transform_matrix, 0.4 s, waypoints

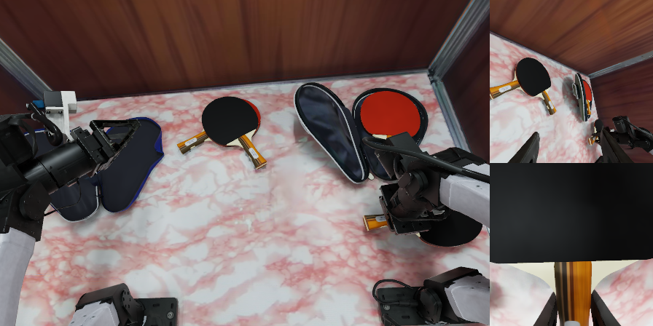R 173 -269 49, -2 -6 -100, -100 -9 2, 29. L 298 243 284, 69 -63 -35, -14 -59 79, 57. Camera 0 2 729, 44 6 -89, -3 -100 -9
right matrix: 0.090 -0.996 -0.019 0.173 -0.994 -0.089 -0.063 -0.269 0.061 0.025 -0.998 0.049; gripper: 0.029
left matrix: 0.710 -0.143 0.690 0.298 0.497 -0.592 -0.634 0.243 0.499 0.793 -0.349 0.284; gripper: 0.057

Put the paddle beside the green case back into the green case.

right matrix: 0.458 -0.889 0.007 0.234 -0.889 -0.458 -0.029 -0.263 0.029 0.007 -1.000 0.100; gripper: 0.000
left matrix: 0.708 -0.141 0.692 0.298 0.500 -0.592 -0.632 0.242 0.498 0.794 -0.349 0.284; gripper: 0.056
